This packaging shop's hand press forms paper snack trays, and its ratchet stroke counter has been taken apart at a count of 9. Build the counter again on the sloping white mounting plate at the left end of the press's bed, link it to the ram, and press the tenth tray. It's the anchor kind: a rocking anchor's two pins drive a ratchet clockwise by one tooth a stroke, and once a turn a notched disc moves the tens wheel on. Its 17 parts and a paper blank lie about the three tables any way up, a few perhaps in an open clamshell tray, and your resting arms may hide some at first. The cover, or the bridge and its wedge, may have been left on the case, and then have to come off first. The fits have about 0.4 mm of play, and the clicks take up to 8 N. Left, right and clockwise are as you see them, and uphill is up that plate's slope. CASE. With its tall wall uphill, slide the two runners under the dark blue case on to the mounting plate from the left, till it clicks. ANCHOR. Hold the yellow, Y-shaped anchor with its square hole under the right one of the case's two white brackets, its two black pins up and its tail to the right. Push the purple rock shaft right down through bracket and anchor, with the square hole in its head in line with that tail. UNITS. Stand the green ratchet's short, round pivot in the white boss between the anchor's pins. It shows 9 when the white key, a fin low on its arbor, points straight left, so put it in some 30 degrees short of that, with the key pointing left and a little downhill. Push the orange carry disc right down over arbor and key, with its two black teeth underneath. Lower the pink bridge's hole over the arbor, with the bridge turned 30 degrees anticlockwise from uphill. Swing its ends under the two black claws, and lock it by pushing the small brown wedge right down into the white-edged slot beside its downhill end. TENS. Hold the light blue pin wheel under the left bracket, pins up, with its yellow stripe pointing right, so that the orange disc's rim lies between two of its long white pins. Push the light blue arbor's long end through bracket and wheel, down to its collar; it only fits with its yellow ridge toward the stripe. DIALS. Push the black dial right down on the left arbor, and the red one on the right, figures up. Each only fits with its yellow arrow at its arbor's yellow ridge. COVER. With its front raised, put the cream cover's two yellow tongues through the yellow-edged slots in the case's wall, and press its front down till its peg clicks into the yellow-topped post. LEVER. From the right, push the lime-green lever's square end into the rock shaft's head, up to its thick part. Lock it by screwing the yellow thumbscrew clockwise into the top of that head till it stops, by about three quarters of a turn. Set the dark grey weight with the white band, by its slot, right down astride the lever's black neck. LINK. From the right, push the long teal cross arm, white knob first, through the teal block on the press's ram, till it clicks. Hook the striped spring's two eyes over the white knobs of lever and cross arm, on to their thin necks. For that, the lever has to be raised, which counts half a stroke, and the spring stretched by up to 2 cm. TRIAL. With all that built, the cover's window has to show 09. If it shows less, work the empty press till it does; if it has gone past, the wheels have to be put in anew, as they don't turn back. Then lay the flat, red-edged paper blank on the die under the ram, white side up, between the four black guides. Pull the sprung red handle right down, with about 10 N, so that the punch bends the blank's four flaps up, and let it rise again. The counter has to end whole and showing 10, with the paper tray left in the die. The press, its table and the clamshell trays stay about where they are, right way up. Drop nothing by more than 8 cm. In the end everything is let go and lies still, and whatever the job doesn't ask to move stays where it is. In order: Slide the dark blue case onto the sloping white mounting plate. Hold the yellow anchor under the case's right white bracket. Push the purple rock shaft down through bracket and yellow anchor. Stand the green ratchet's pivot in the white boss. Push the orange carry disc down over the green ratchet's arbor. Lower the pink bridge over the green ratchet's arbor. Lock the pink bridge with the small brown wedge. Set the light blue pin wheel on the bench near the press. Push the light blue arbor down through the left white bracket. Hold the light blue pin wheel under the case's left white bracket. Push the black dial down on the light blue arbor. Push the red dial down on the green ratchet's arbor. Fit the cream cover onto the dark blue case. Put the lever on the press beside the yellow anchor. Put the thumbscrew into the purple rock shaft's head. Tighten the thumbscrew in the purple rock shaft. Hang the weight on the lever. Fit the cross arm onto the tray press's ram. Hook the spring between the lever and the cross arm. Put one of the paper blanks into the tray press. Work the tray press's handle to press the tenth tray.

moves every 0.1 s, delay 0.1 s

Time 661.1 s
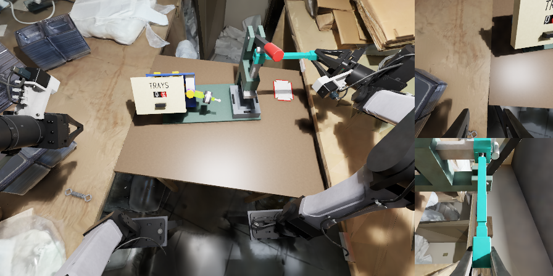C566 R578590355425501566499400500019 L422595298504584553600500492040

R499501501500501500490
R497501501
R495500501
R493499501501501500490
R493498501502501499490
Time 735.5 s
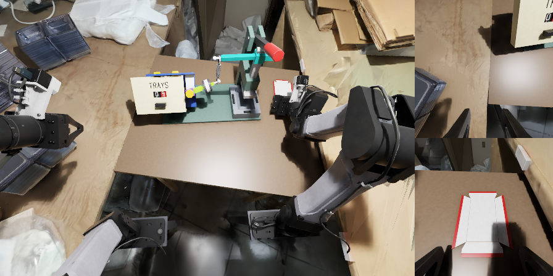C566 R582647360507552585600500492091 L422596297505585552600500492038

R503499507
R502500507
R502500506
R501501505
R501501504501501500500
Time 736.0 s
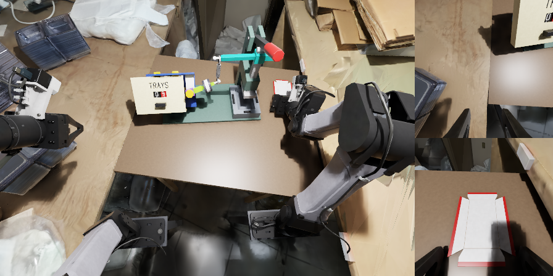C566 R583649362507551586600500492091 L422596297505585552600500492038

R501501504
R501502502500500500500
R501502500
R501502499
R501502499
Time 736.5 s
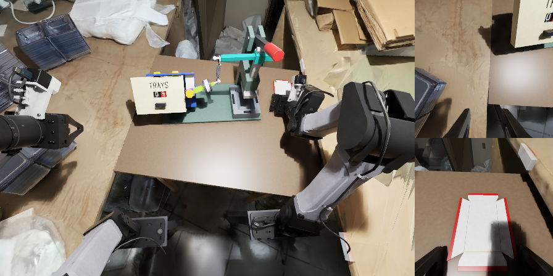C566 R582649363507551586600500493091 L422596297505585552600500492038

R501502499
R501502499
R501502499
R501502499
R501502499
R501502499
R501502499
R501502499
R501502499
R500502499
R500502499
R500502499
R500502499
R499502499
R499502499
R500502499
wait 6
R500502499499500500495
R500502499499500500495
R500502499499500500495
R499502499499500500495
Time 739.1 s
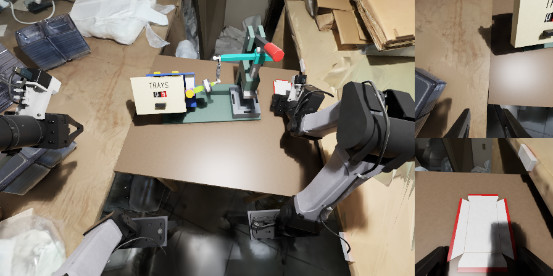C566 R582649363507550586600500493086 L422596297505585552600500492038

R499501499499500500495
R500502499499500500495
R501501499499500500495
R500502499499500500495
R499502499499500500495
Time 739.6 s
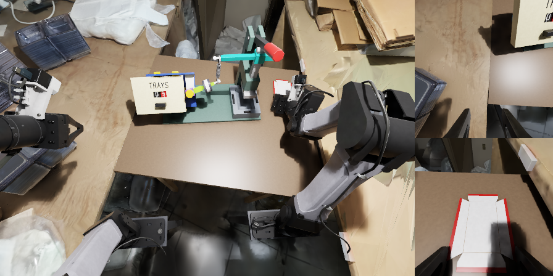C566 R582649363507550586600500493079 L422596297505585552600500492038

R499501499499500500495
R500501499499500500495
R500503496497500501509
R499505494495500501500
R498497494495500501500
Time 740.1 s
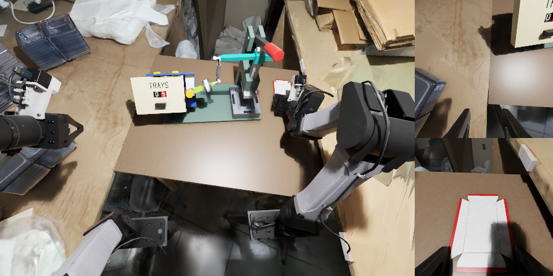C566 R582649363507550586600500493079 L422596297505585552600500492038

R498488494495500501500
R499479496498500500500
R500471499501500500500
R501471503504500499500
R502471505506501499500
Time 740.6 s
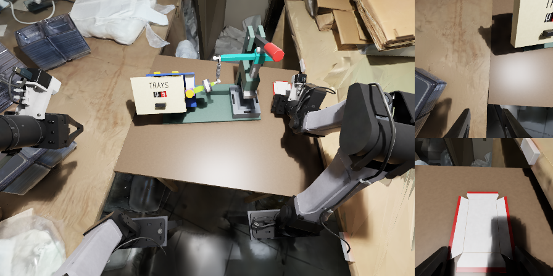C566 R582649361505556582600501493079 L422596297505585552600500492038

R502471507507500498500
R502471508508500498500
R502471508508501498500
R502471509508501498500
R503472509508501498500
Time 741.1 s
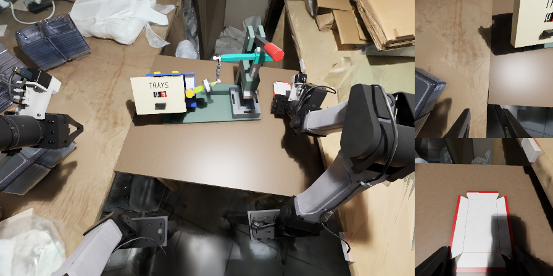C566 R582648361506557582600501493079 L422596297505585552600500492038

R503478508507500499500
R502486506505500499500
R501493504504500500500
R500495504503500500500
R500495503
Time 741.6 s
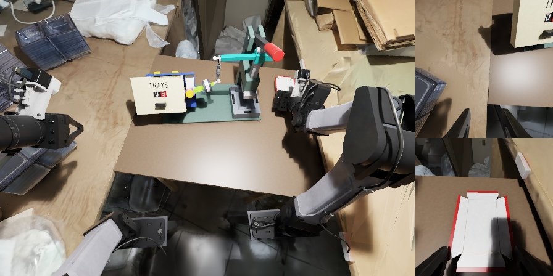C566 R582643362506554584600500493079 L422596297505585552600500492038

R500496503
R501496502
R500498502
hold
hold
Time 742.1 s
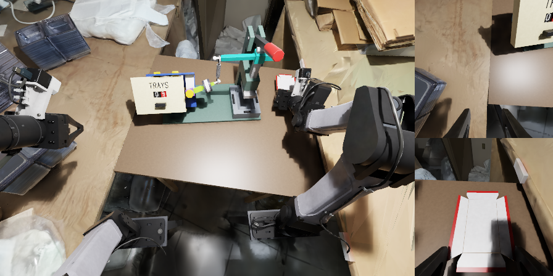C566 R582642363507551586600500492079 L422596297505585552600500492038

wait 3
R499501494498499500500
R497500489496498500500
R495495479496497500500
R492492469495497500500
R487496456493496501500
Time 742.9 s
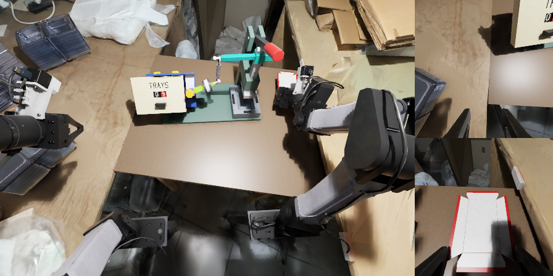C566 R582637362507549587600499492079 L422596297505585552600500492038

R484503448491495501500
R486512455490495501500
R484517454490495501500
R482519452489495501500
R483521454489495501500
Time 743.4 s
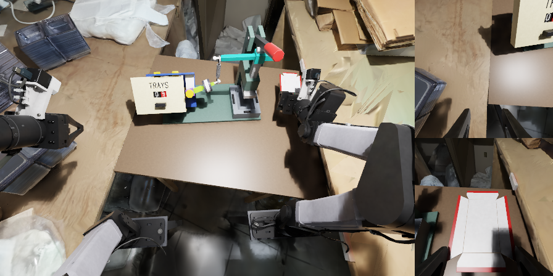C566 R579629350505547588600500494079 L422596297505585552600500492038

R483518453490496501500
R482518451490497501500
R484523458489497501500
R482523462490498501500
R478524465490498501500
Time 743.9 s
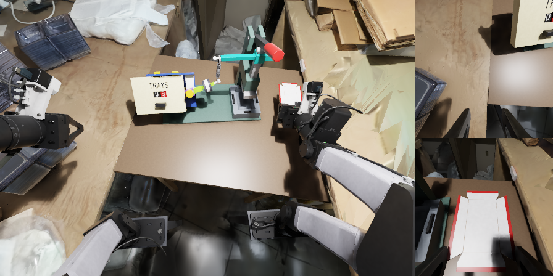C566 R575626336504547588600499495079 L422596297505585552600500492038

R471526464490498501500
R470523468492500501500
R470521475493501501500
R470522479494502500500
R470522482494501500500
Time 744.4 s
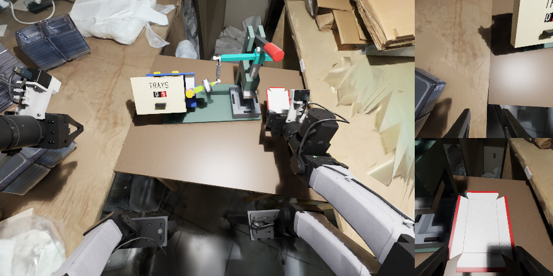C566 R562625330499545589600500502079 L422596297505585552600500492038

R472522484494501500500
R476520489495501500500
R476517493496500500500
R470518499496496500500
R465517505497492501500
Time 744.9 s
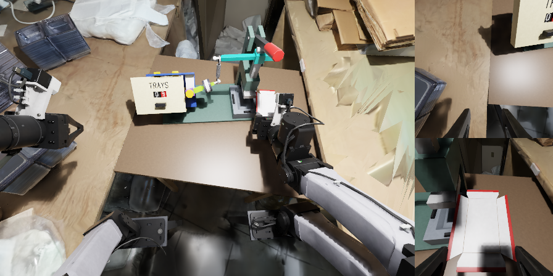C566 R554627327504546589600499496079 L422596297505585552600500492038

R462514512497489502500
R458509517498486503500
R456504521499484503500
R453499523501481504500
R453494525503480504500
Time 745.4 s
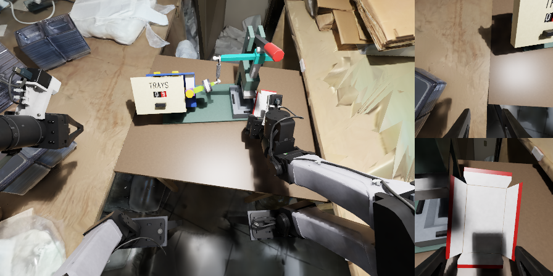C566 R550635331508553585600496493079 L422596297505585552600500492038

R463494524504484503500
R484505518500492499500
R491512514497494498500
R495512512497496497500
R496511511498496497500
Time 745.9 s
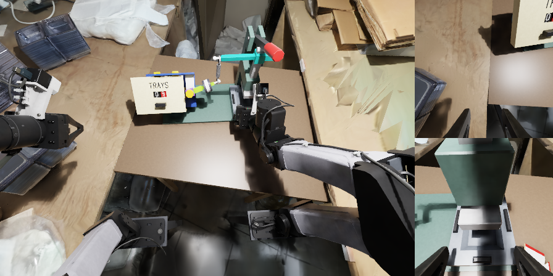C566 R539632340493549587600502506078 L422596297505585552600500492038

R499511507498497497500
R500513506497498497500
R501513506497498497500
R501514506497498497500
R501515504497498497500
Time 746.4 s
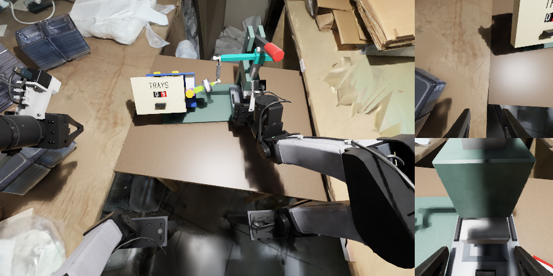C566 R538632343493548587600502507078 L422596297505585552600500492038

R502515501496499497500
R502515499496499496500
R502514499496499497500
R502514499496499497500
R502513499496499497500
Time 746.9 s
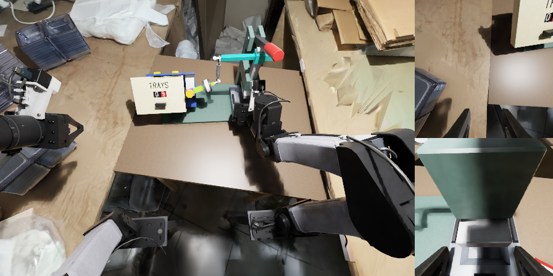C566 R538634343493549587600502507078 L422596297505585552600500492038

R502512499496499497500
R502512499496499497500
R501512499496499497500
R502511498496499497500
R501508498497499498500
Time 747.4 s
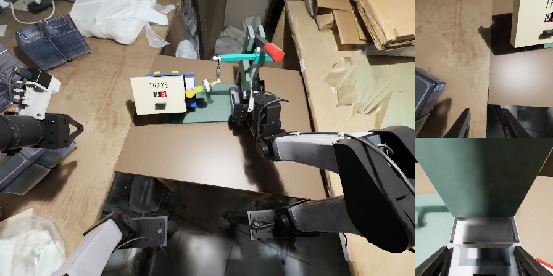C566 R538635344493550586600501507078 L422596297505585552600500492038

R501505498
R500505498
R500504498
R500503498
R500503498
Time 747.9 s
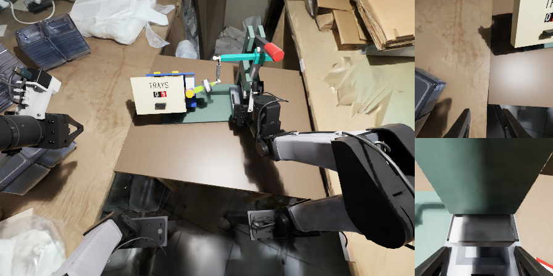C566 R539636344494551586600500508078 L422596297505585552600500492038

R500502499
R500502499
hold
hold
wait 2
R502501495499501500514
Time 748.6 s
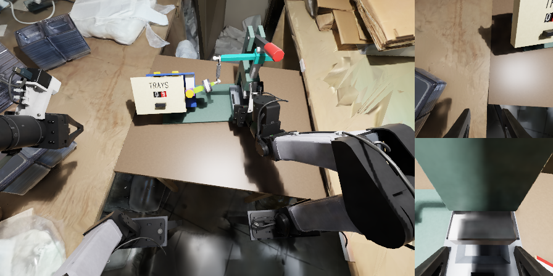C566 R539637343494552585600499508078 L422596297505585552600500492038

R504503491498502499513
R504502482497502499508
R504501473497502499500
R507501463495502499500
R510504456493503499500
